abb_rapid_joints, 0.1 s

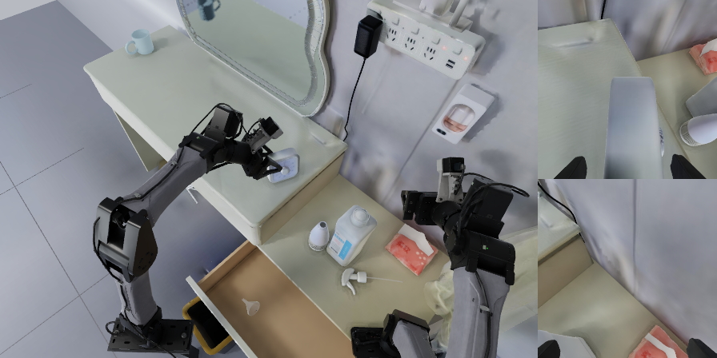R joints -20 52 64 -49 -16 -10, 275 -350 299, 81 3 -58, 1 -100 -3, 92. L joints -26 108 98 -35 36 22, 411 4 238, 26 -77 -58, -91 -39 12, 61. Camera -117 -2 932, 56 2 -83, 3 -100 0
T_ROB_R: MoveAbsJ [-19.5,51.5,64.1,-49.4,-16.5,-10.3], vmax, fine, tool0;
T_ROB_R: g_MoveTo 92.0;
T_ROB_L: MoveAbsJ [-26.0,108.1,98.2,-34.9,36.1,21.6], vmax, fine, tool0;
T_ROB_L: g_MoveTo 61.3;

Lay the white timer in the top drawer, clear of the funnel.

T_ROB_L: g_MoveTo 56.1;
